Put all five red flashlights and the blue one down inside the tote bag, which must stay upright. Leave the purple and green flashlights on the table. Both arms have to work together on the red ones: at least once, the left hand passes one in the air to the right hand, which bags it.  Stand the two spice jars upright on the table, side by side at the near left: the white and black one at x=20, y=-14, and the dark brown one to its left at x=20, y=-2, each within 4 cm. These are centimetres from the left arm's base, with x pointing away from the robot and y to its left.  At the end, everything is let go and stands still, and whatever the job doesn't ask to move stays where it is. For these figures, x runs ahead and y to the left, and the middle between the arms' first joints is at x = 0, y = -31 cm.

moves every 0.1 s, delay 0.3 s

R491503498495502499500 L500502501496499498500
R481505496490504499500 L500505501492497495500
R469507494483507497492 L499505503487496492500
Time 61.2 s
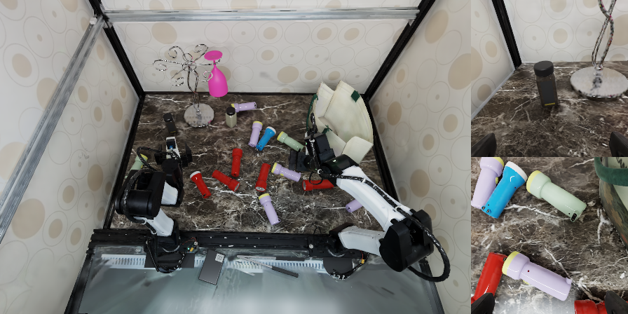C560 R561714369487581558599515502095 L433717390479514597597512520095

R462506492479510497492 L499505504484494490500
R457509489474513495488 L499512503478493488500
R457513484470516494492 L500522500473492487500
R460515480469516493491 L500528496469491485500
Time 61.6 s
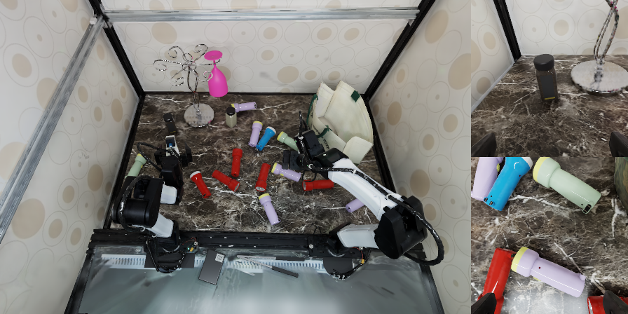C560 R553716369488587548599514499090 L433717391478522595597510520095

R465514476469516493494 L501529491467490484500
R475511475473514493493 L504526485466490484500
R481509476476511493500 L508524480465490483500
R491506477481509494500 L515524471463490482500
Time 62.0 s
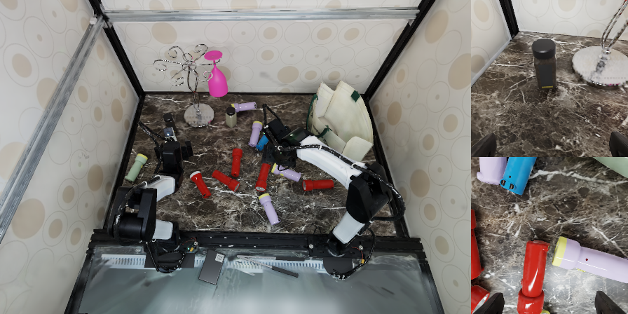C560 R535719370494596526598510486077 L433719394476544586597503525095

R495504479484506494500 L521525464461490482500
R501502482489504495500 L528522452461490482492
R503501485492502496500 L533517443461490482492
R505501487494501496500 L538511432463490484489
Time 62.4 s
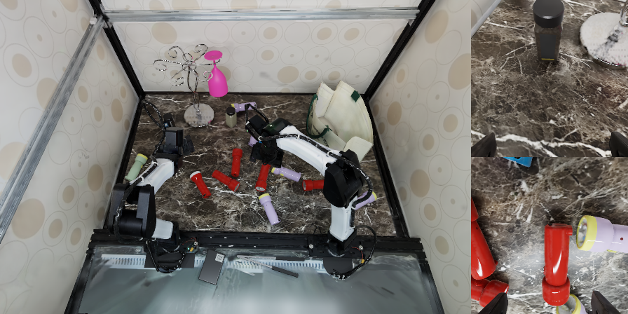C560 R526722368497600508597505475072 L435722392478571567594498534095

R505500489495501496500 L542506427465490485493
R505501490495501496500 L542501424468490488491
R504501491496500496500 L541496425471490490494
R503501493497500497500 L535492433476490492493
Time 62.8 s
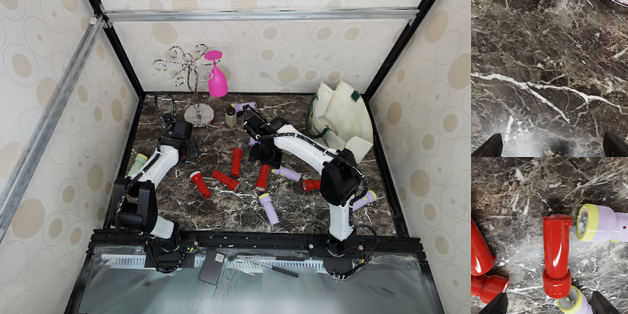C560 R526723366497600504596503473072 L446725379487591539591496541083

R502501495498500498500 L530488440480490493500
R501500498 L523487451485491494500
L519488459487492496500
L513489469490493497500
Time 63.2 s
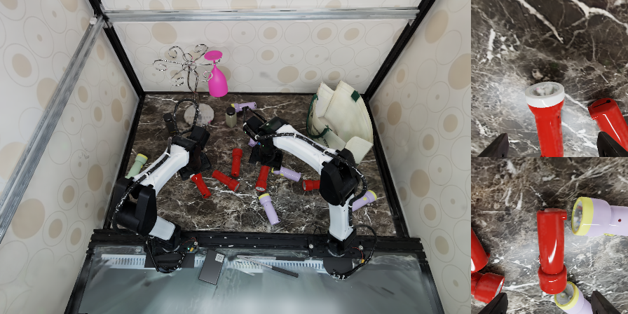C560 R526723364500600501596500472072 L460726360494599513589499545074

L508491476492494498500
L503492484495495499500
L501492489497497500500
L500492492
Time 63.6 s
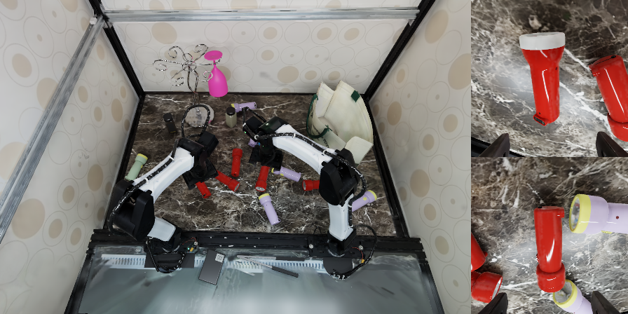C560 R527723364501600500596499472072 L466724349498600502587500549073

L499492493
L499492493
L499493494
L499494495
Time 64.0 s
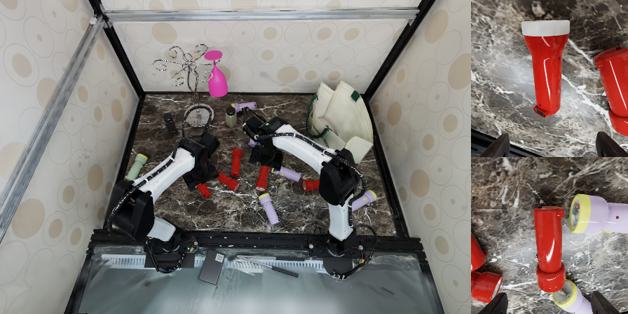C560 R527723364501600500596499472072 L467724347499600500586501552073

L499497496
L499499497
hold
hold
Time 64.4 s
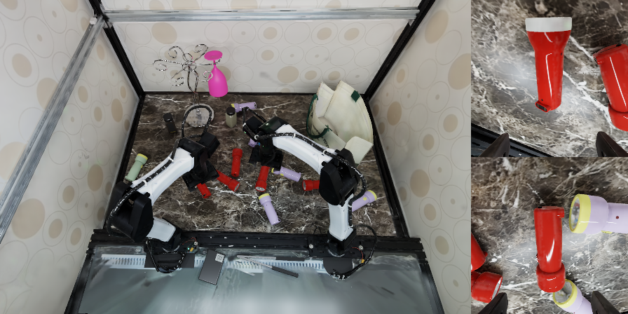C560 R527723364501600500596499472072 L467722346499600499585501552073

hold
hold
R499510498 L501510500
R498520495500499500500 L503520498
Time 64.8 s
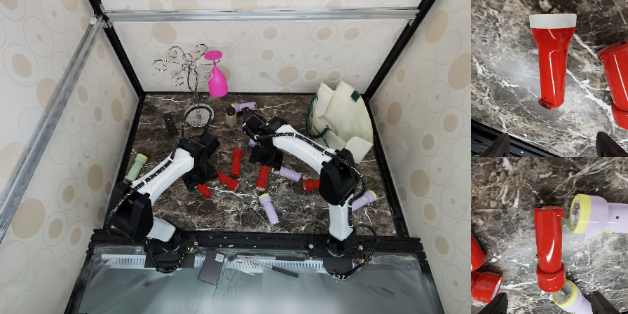C560 R527723364501600500596499472072 L466722346498600498585502552073

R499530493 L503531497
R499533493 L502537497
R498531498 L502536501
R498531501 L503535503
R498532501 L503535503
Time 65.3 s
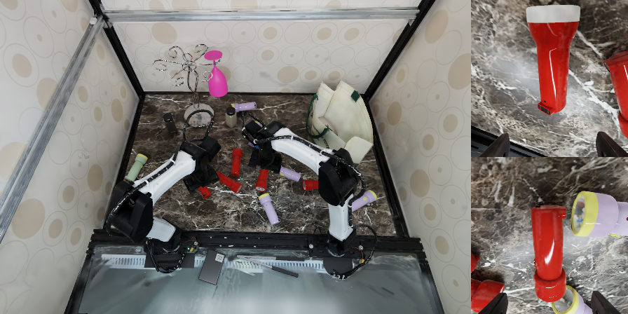C560 R526728362501600499596498473072 L467727344498600498585503552073

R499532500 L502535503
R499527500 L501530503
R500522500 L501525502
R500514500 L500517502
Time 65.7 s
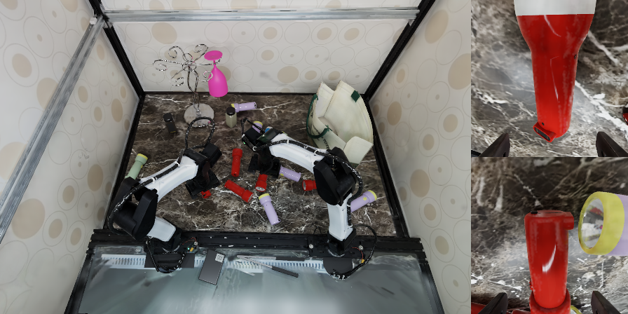C560 R526737362501600499596499473072 L467736344499600498585502552073

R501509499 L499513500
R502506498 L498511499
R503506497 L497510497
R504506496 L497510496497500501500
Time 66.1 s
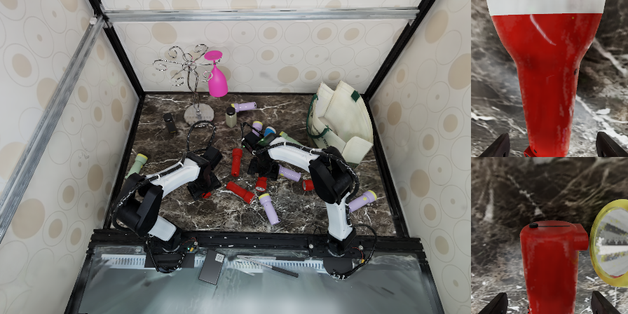C560 R525742363500600500596500473072 L468741345500600500585500552073

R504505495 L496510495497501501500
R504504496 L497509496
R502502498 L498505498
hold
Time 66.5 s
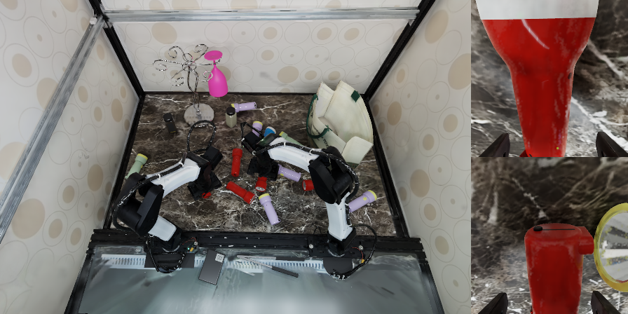C560 R525743363500600501596500473072 L468742345500600500585500552073

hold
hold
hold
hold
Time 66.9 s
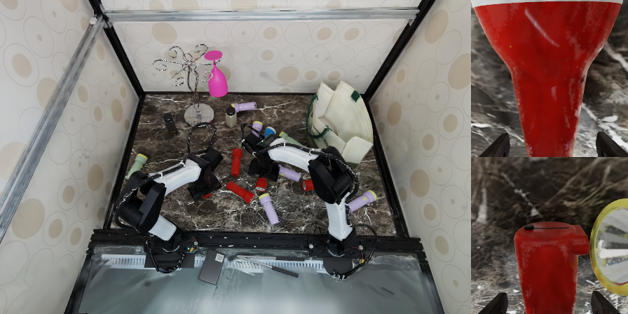C560 R526744362500600500596500473072 L468743345499600499585501552073

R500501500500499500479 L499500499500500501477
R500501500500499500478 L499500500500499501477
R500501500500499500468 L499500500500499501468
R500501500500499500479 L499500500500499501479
